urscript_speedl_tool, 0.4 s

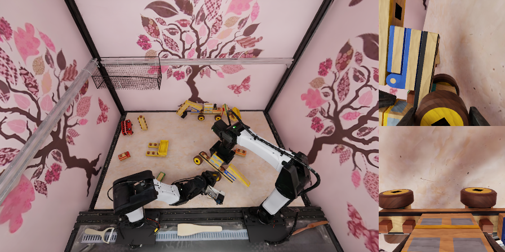R 150 733 375, -20 98 -4, 74 12 -66, 63. L 138 791 300, 76 37 53, -22 92 -33, 51. Camera 887, 0 77 63, 100 0 0

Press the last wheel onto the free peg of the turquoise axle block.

speedl(in_tool([-0.001, 0.000, 0.002, -0.01, 0.01, 0.00]), a=5) # right
rq_move(118) # right
speedl(in_tool([0.000, -0.001, -0.001, 0.00, 0.00, 0.00]), a=5) # left
rq_move(152) # left
